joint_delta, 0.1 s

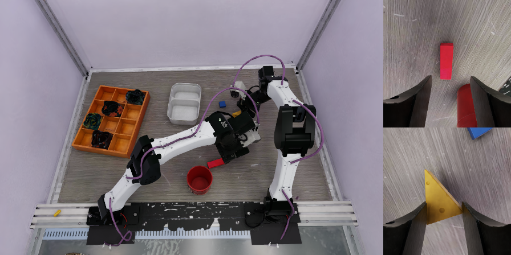R joints -1 119 94 -53 -34 -68, 431 -242 60, 16 55 -82, 95 -32 -3, 45. L joints -65 133 127 -65 2 6, 212 -141 95, 9 -30 -95, -95 -33 1, 53. Camera -141 -35 952, 49 3 -87, -1 -100 -4

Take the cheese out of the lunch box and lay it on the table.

R482537545456450390455 L493526550438489525499
